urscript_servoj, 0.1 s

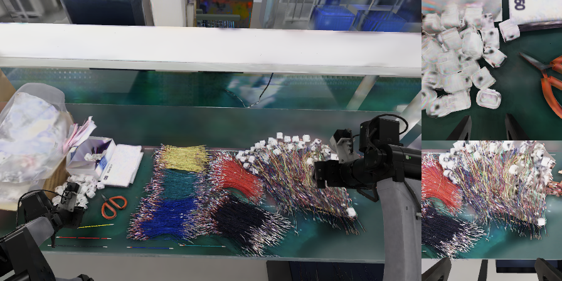R joints -13 76 98 -84 -5 -11, 276 -355 303, 46 -1 -89, -1 -100 1, 92. L joints 38 80 32 -6 18 38, 278 470 39, 62 10 -78, -4 -99 -16, 40. Camera -70 -17 820, 68 0 -74, 2 -100 2
servoj([-0.2211, 1.3345, 1.7161, -1.4659, -0.0809, -0.1886]) # right
rq_move(0) # right
servoj([0.6709, 1.3979, 0.5565, -0.1005, 0.3205, 0.6567]) # left
rq_move(145) # left

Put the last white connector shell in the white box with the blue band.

servoj([0.6484, 1.4689, 0.5645, -0.0373, 0.2975, 0.6485]) # left
rq_move(143) # left
